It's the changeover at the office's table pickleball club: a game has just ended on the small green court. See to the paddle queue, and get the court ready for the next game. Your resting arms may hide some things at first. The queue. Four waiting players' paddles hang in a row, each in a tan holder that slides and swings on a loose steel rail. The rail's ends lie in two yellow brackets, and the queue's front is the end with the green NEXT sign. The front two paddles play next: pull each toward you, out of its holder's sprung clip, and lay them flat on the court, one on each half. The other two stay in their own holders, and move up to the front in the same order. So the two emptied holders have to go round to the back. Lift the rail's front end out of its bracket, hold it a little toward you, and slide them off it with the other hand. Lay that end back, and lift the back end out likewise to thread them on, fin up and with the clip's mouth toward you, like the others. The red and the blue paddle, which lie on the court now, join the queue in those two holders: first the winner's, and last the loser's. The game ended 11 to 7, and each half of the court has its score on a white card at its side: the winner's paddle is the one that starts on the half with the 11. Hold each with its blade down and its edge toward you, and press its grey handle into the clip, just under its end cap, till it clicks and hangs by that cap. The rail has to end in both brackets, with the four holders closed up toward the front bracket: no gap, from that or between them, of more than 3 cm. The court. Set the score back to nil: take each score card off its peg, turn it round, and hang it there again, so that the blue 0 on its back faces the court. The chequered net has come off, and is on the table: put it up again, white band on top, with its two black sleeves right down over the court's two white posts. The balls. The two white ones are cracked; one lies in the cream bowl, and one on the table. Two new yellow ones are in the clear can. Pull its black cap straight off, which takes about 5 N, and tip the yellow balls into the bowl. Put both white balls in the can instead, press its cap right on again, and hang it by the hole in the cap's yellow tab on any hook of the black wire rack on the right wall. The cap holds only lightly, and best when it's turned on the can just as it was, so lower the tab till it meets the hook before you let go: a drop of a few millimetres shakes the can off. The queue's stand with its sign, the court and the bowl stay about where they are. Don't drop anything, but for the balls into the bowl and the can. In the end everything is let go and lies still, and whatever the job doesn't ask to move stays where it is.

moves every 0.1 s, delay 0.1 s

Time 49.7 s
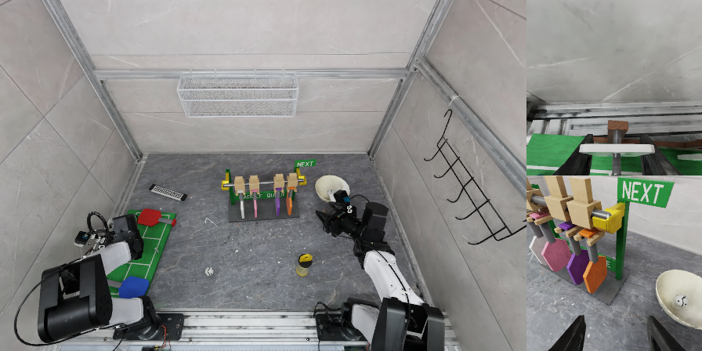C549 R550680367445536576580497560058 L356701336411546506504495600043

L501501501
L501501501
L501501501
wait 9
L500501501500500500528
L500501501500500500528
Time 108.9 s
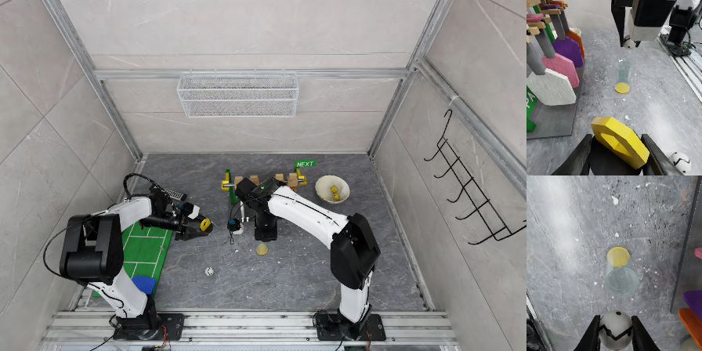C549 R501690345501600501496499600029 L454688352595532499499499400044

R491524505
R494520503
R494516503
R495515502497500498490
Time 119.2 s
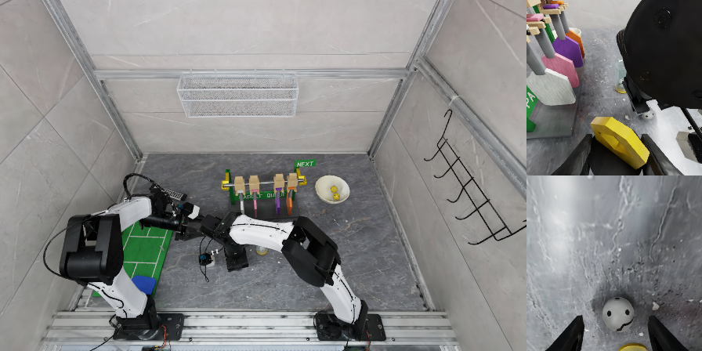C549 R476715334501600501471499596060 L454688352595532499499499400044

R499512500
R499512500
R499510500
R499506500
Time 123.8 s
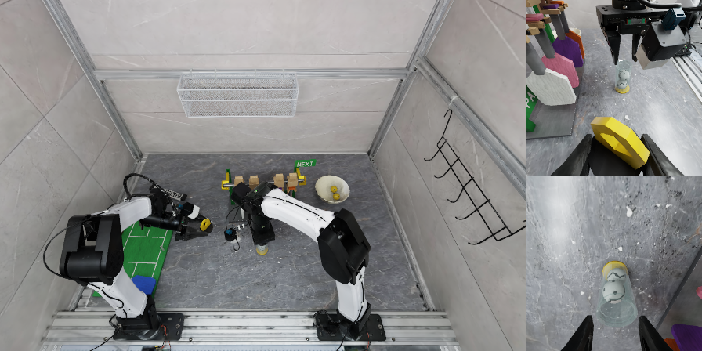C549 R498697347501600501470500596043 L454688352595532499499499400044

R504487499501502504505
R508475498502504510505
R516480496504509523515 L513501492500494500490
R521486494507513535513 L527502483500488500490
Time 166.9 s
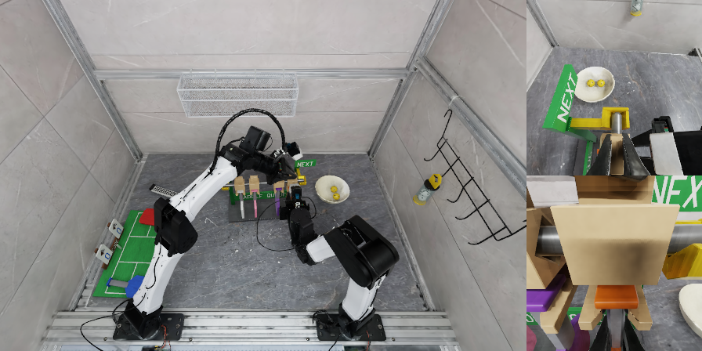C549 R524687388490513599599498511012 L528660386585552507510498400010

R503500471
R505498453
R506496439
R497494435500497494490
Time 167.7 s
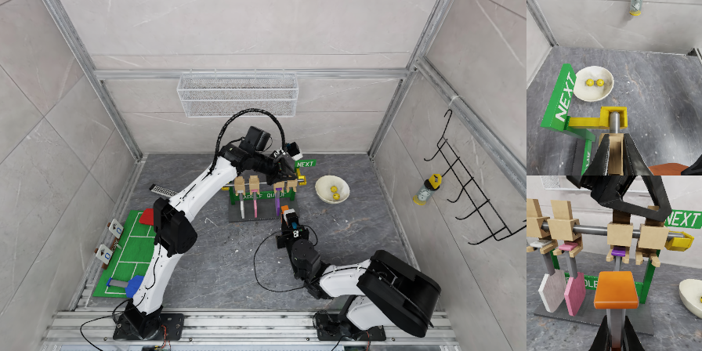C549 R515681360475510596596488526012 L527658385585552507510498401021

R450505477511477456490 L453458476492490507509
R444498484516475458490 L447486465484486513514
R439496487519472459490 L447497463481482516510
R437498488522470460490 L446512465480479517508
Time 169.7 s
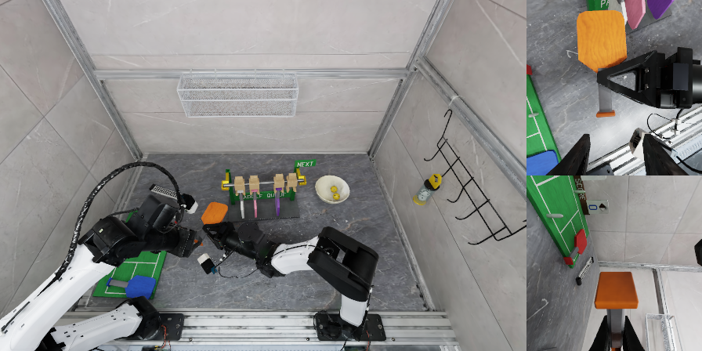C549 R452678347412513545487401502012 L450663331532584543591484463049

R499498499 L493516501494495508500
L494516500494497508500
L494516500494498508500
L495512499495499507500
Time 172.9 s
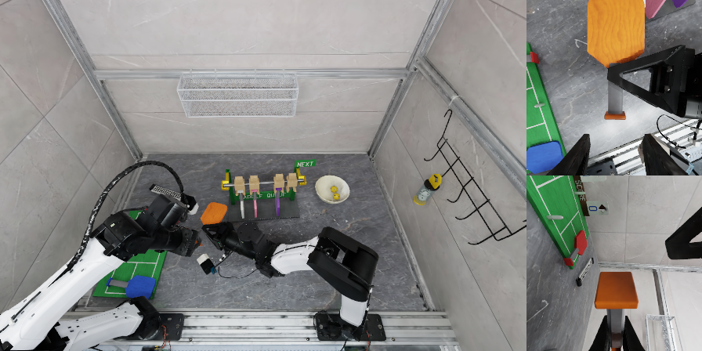C549 R451678347411513545487401502012 L448667333524589539594489468049

L502515504498501500500
L502515504
L502515504
L503515503
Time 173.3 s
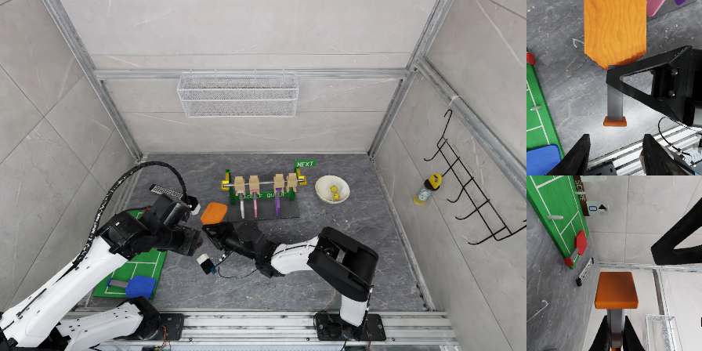C549 R451678347411513545487401502012 L449670334524589538594488467049

L502515503
L502515503
L502515504
L502515504
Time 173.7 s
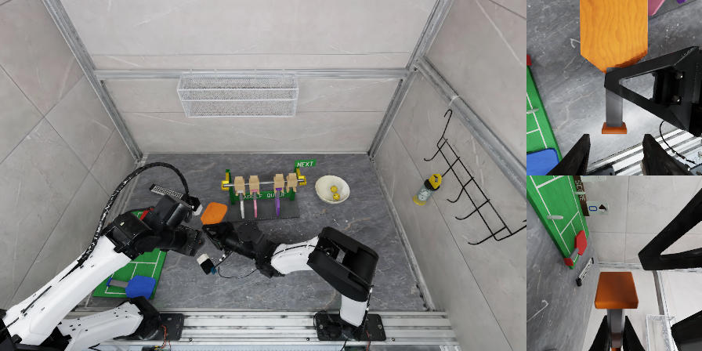C549 R451678347411513545487401502012 L450672334525589538594488467049

L502515504
L502516504
L501515503
L500513502
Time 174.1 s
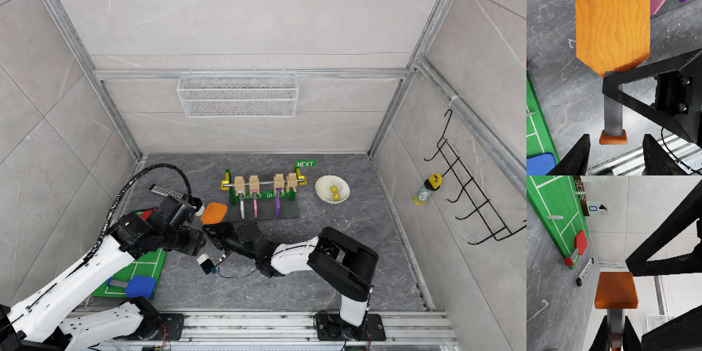C549 R451678347411513545487401502012 L451674335525589538594488467049

L500510501
L499508501
L499509500
L498509500
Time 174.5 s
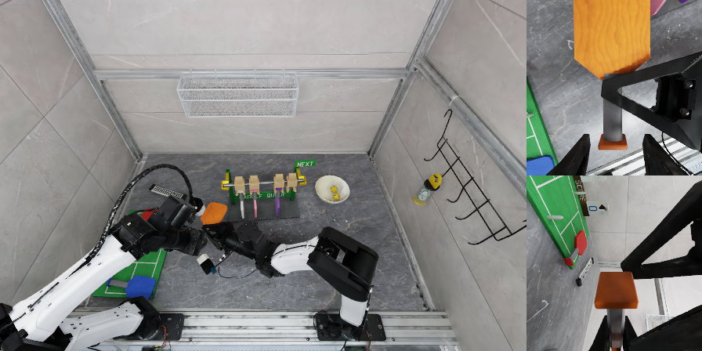C549 R451678347411513545487401502012 L451675336525589538594488467049

L499507499
L499504500
hold
hold
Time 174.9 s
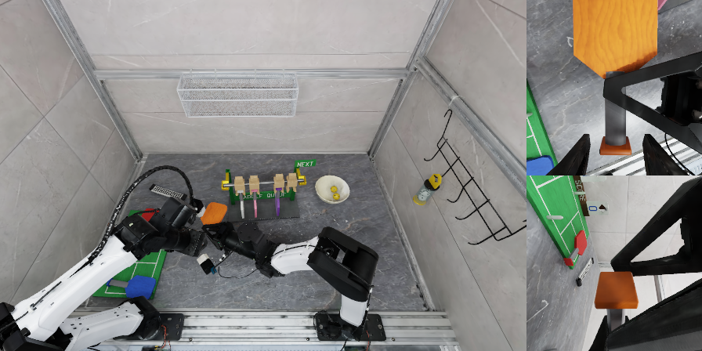C549 R451678347411513545487401502012 L451677336524589537594488467049

hold
hold
hold
L500500500500500500460
L500500500500500500460
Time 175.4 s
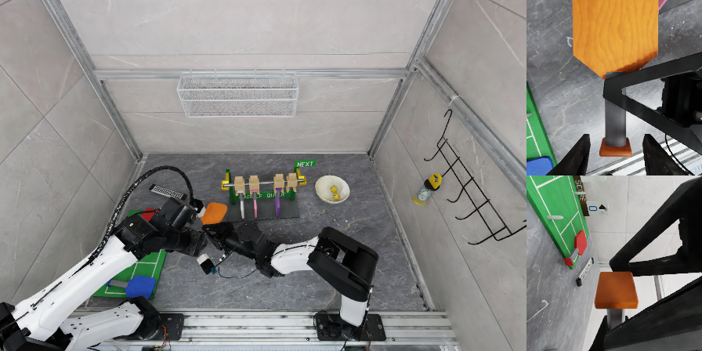C549 R451678347411513545487401502012 L451677336525589537594488467049

L500500500500500500469
L500499500500500500475
L500499499500500500475
L500500499500500500475
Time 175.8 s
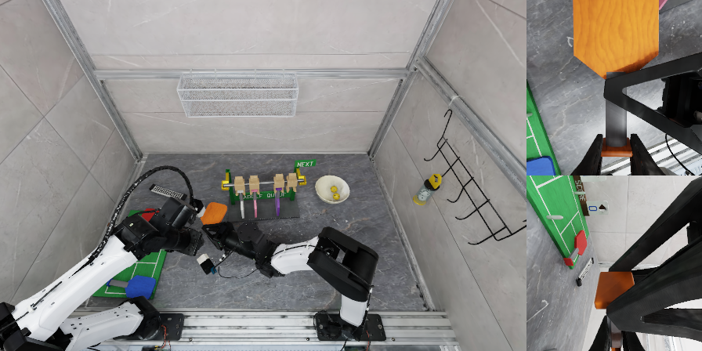C549 R451678347411513545487401502012 L451677336524589537594488467025

R500500500501500500523 L500500499
R500500500501500500523
R500500500501500500519
hold
hold
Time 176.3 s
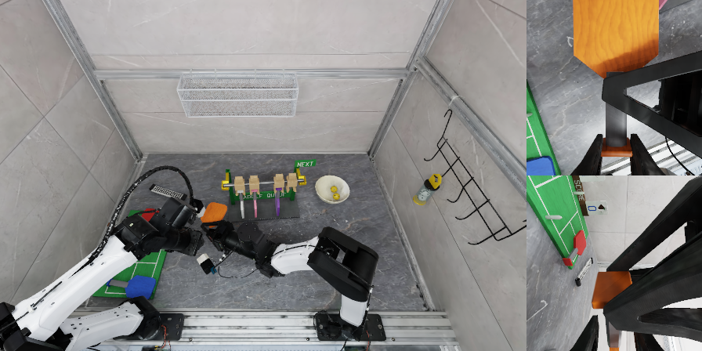C549 R451677347411512545487401502033 L451678336524589537594488467025

hold
R516500492
R532499485
R544500484496503501500 L484502508500498500490
R546500489493506503500 L468504516499497501490
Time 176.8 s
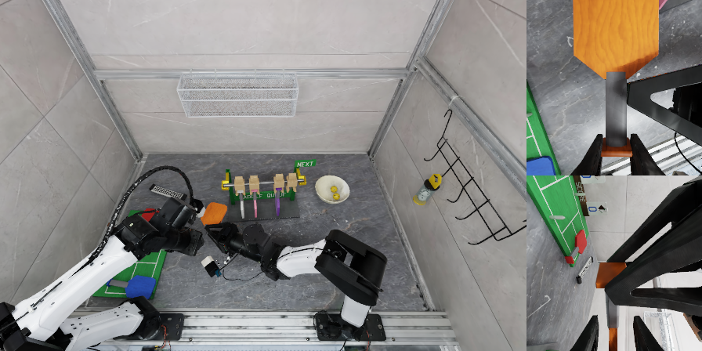C549 R457676344411512545488401502033 L450678336524590537594488467025

R542506504483514508500 L461509520496488501490
R541514517475520511500 L467512517493483501490
R542518529469526516500 L476518513489475501490
R544520533467529519500 L478521512486467501490
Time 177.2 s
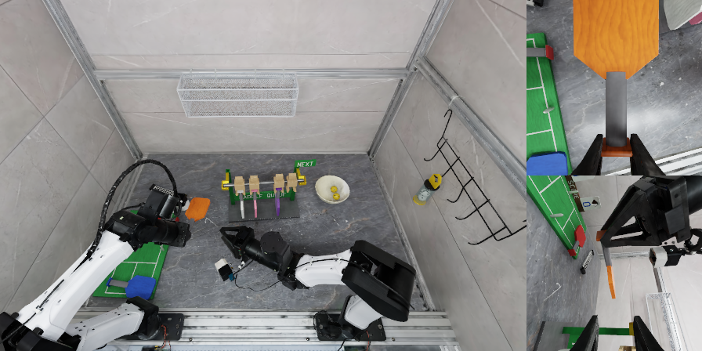C549 R469674342415510552497401515033 L438680343517591538598488484025

R545518533467531523500 L476521513487459502490
R545515533468532526500 L474518515489454503490
R546514533470532529500 L473515516492451505490
R548514533472533531500 L472513518495449506490
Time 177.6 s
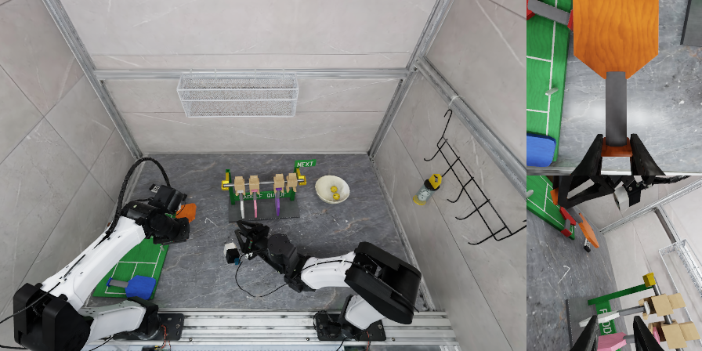C549 R480678350429512570524411540033 L432689346504596526597491521025

R549515532474533532500 L471512519497448508490
R549516531476532534500 L470512519499448509490
R549517531478532535496 L469512519501448511490
R550520530480532536500 L468512519503448512490
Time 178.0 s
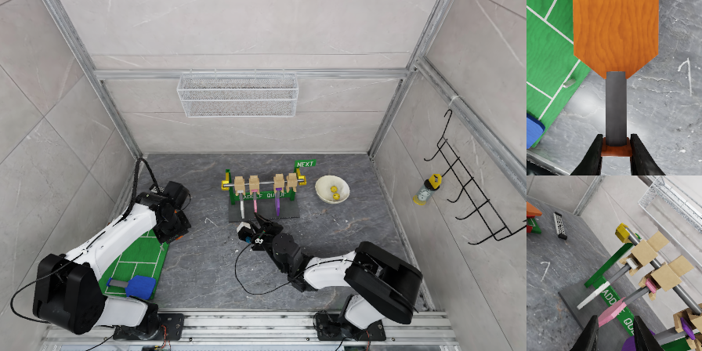C549 R491678358449511585561435545033 L424696351486598517577499564025

R549523529482532536500 L468512519505448514490
R549524528484531537500 L467512519507448515490
R550523527487531538500 L469514517508452515490
R550521527490531539500 L471516514509456515490
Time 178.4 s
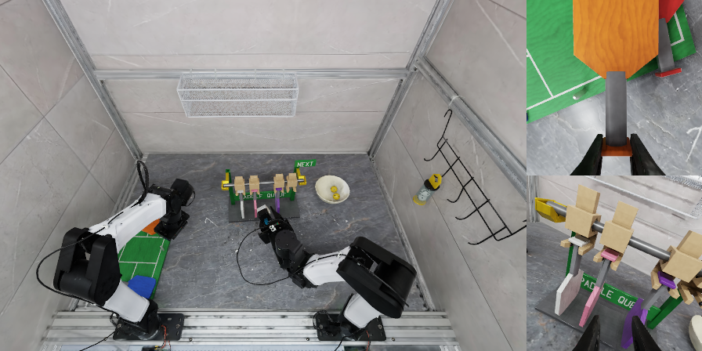C549 R504681367471511595590468531030 L417702355470595508538504592025

R536517519493523528500 L477522509507468513490
R523513511496515518500 L482528507506478510490
R511508505498509509500 L486525503503487508490
R508509504498506504500 L488522498500492507490
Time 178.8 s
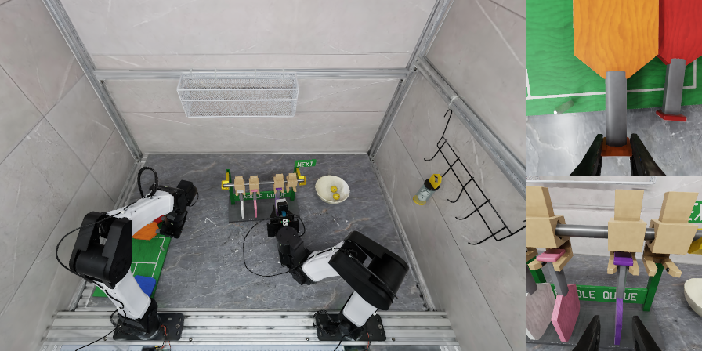C549 R512683371487511599599495513030 L413710359461592505509499600026

R506510504497504501500 L489517497499496506490
R506512504497503500500 L490514496498497506490
R504511503497503499500 L490510494497498506490
R504509502498502498500 L490506493496498506490
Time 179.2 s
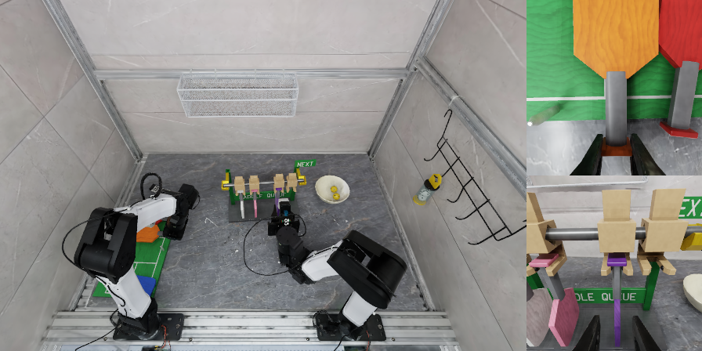C549 R513683372489510599599499511030 L412715360461592506505496600026

R502504501 L489503492496499506490
R502502500 L490503491496499505490
L490503491495499505490
L490503490495499505490
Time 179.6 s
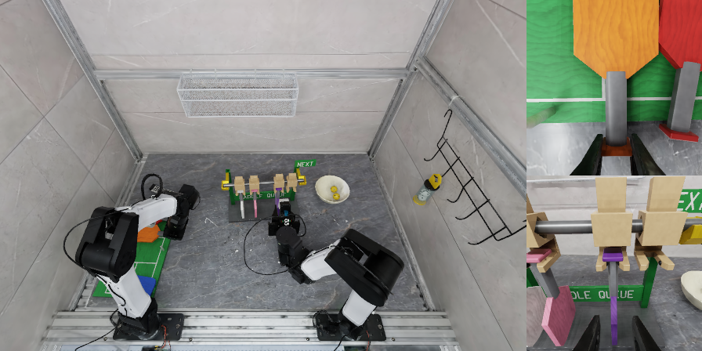C549 R514685373491512599600498509030 L412716361460591506504495600026

L491502491495499505490
L493501492496499504490
L495500493497500503490
L497500495
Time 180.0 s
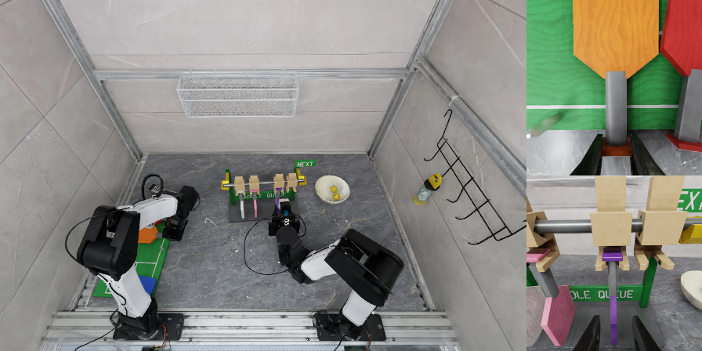C549 R514685373491512599600498509030 L410716359457590504504498600026

L499500497
hold
hold
hold
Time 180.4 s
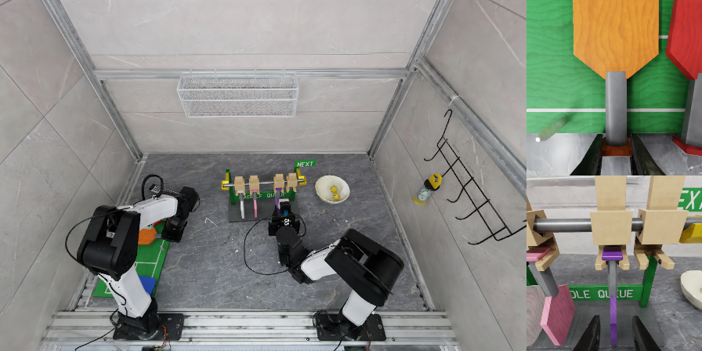C549 R514685373492512599600498509030 L409716358455589502504500600026

hold
L501499501500500499517
L501499501500500499517
L501499501500500499516
hold
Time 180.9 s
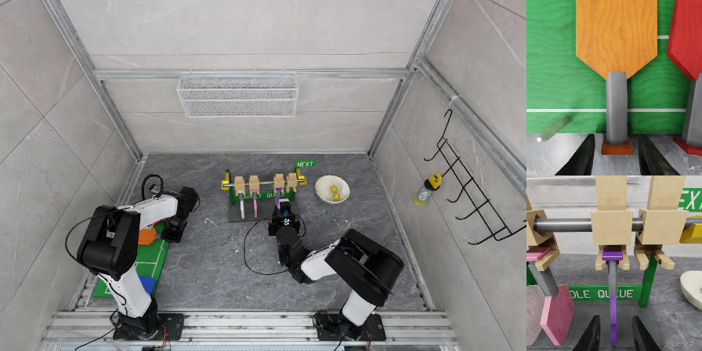C549 R514685373492512599600498509030 L409716358455589502504500600041

hold
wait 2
L508478501500502499500
L516457500499503498500
L529445500496515493500
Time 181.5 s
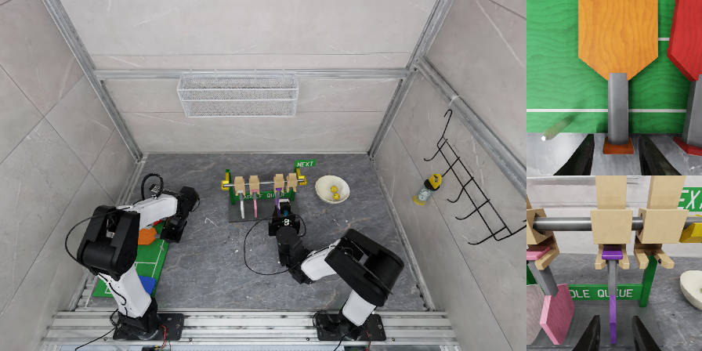C549 R514686372492512599600497509030 L409714358455589501504501600042

L541442496493525488500
L548449488488537485500
L551456485485543483500
L553458485486548483500
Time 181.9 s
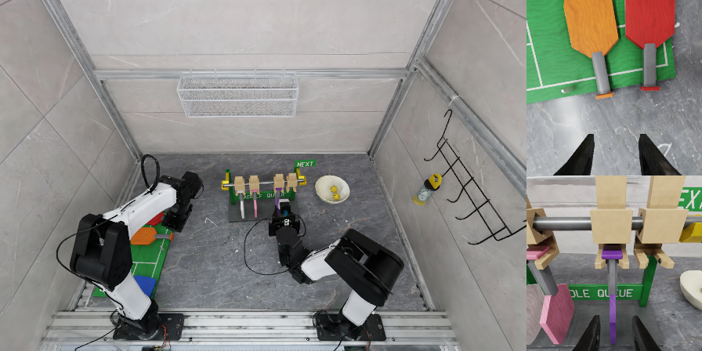C549 R514686372492512599600497509030 L420697361465593507526502596042

L555457486489550482500
L556456487492552482496
L556454488495553481500
L556454489498553481500
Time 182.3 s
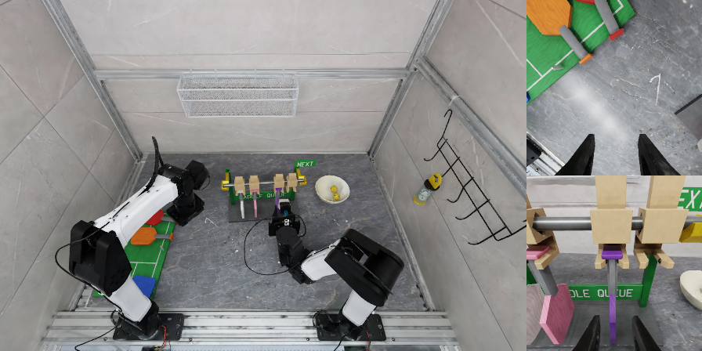C549 R514686372492512599600497509030 L434686360481598509562505578041

L557453489500553481500
L558453489503553482500
L559454490506554482500
L558458490508553483500
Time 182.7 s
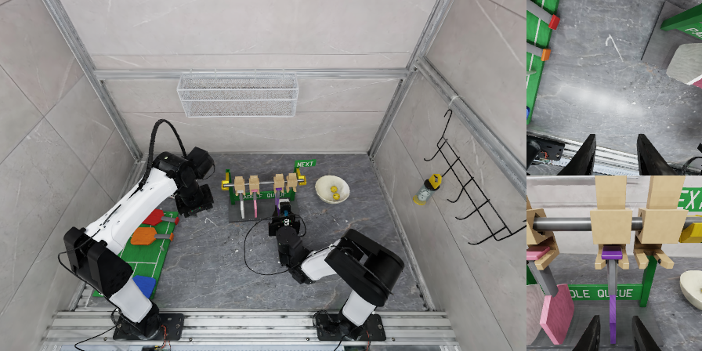C549 R514686372492512599600497509030 L452669358506599514594490533039

L559460491510553484500
L560461494513552484495
L561459496516552483495
L560463501519550483500
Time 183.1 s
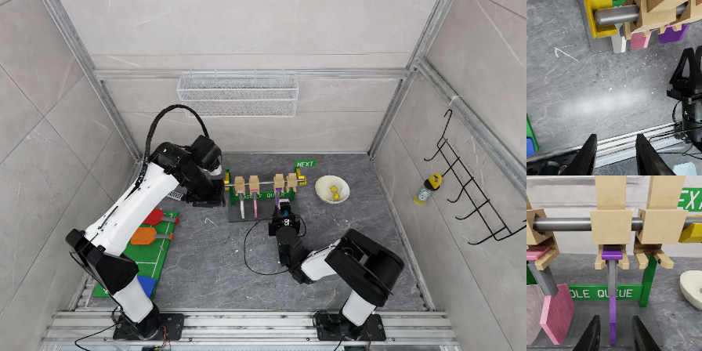C549 R514686372492512599600497509030 L468656357526595516596476484035

L560466505521549483500
L560473513524548483500
L562476521527547482500
L563483531530545482500
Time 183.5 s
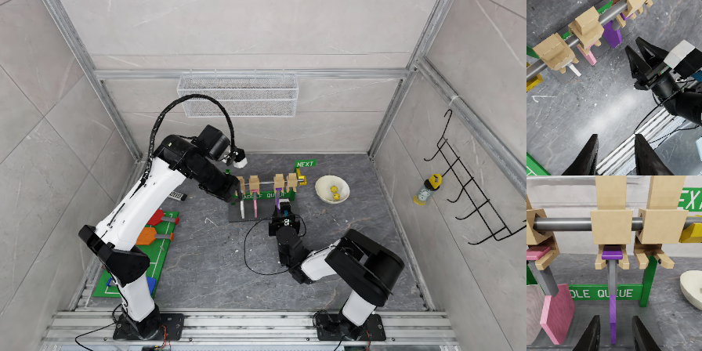C549 R514686372491512599600497509030 L482649358544589515576472442034

L565486539533544480500
L566492548535542479500
L565495555537541478500
L565495560540539478500
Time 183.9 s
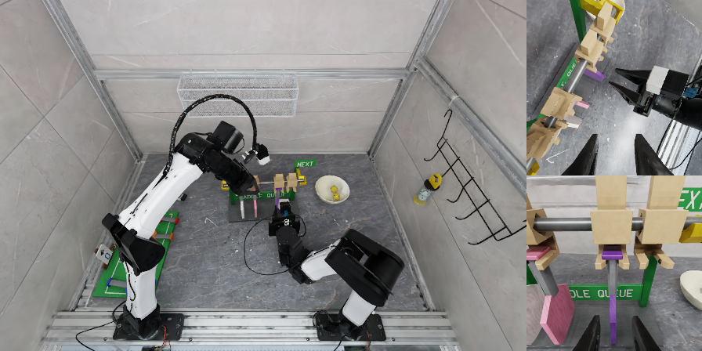C549 R514686372491512599600497509030 L497652368558580513545481413034

L562493563542537477500
L547484545534528480500
L533476525525519483500
L522469509518513486500
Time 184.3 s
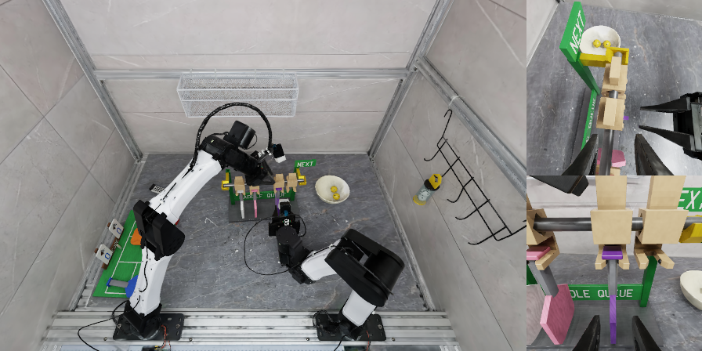C549 R514686372491512599600497509030 L509659383570570513518501402034

L518467505514509487500
L516470504512507489500
L515471503510506489500
L513474502509505490500
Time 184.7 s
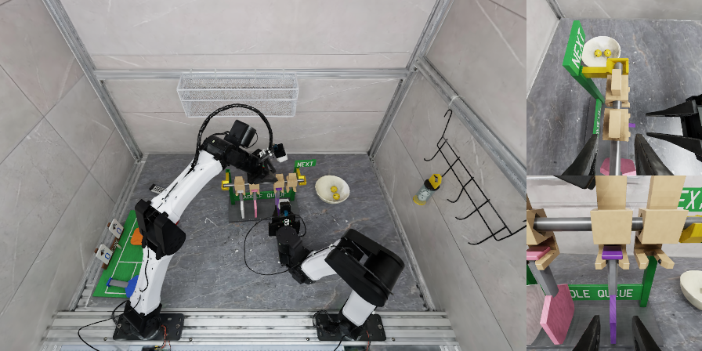C549 R514686372491512599600497509030 L511657384574566514512507401034

L510480502507504493500
L506485501505502495500
L503489500503501497500
L500495500
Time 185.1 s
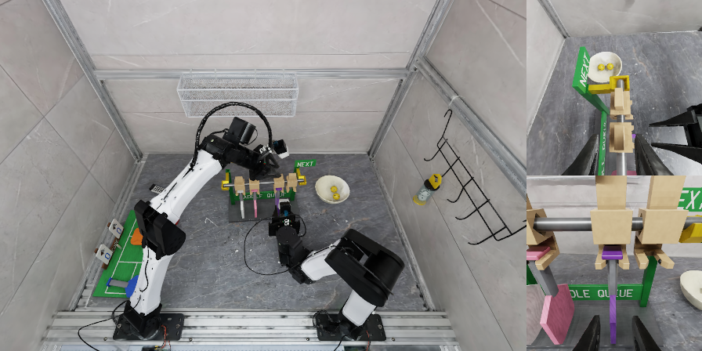C549 R514686372491512599600497509030 L514653385579560514509512401034

L499497499
L498498499
L498499499
L498499499
L498500499
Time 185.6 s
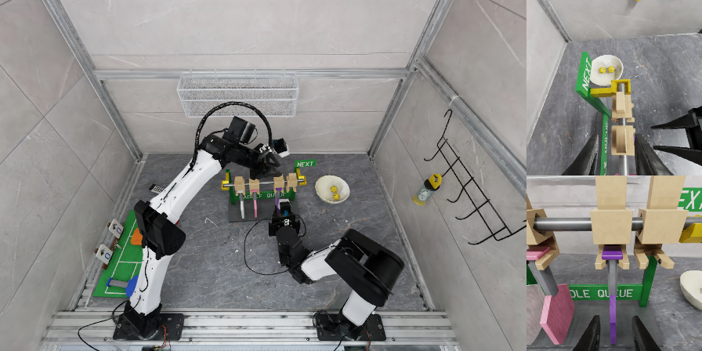C549 R514686372491512599600497509030 L514652385580559515509513401034

hold
L499502499
L499503499
L499504500
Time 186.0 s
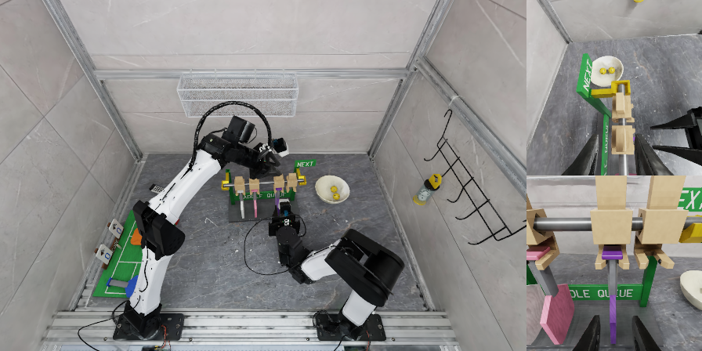C549 R514686372491512599600497509030 L514651385580558515509514401034

L499504500
L499503500
L500504499
L500503500
L500503500
L499503501
L500502501
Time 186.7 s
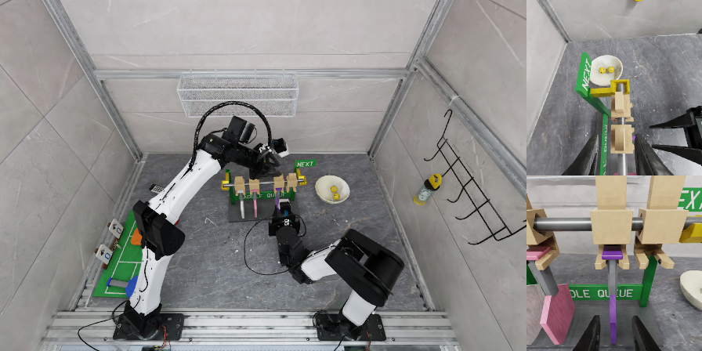C549 R514686372491512599600497509030 L514651385580559515509513401034

L500502501
R499500503 L501504501498499501500
R499501506 L502507501497499501500
R498501508 L502508502497500500500
R496501509 L503509503496500500500
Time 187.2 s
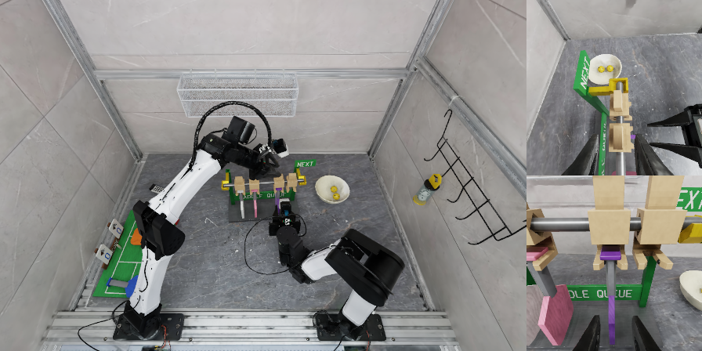C549 R515686373492512599600498509030 L513651384579559514509512401034

R494501511 L504512504495500500500
R493501511 L506513503495500500500
R494502512 L507517503494501500500
R494503512 L508520503493501500500
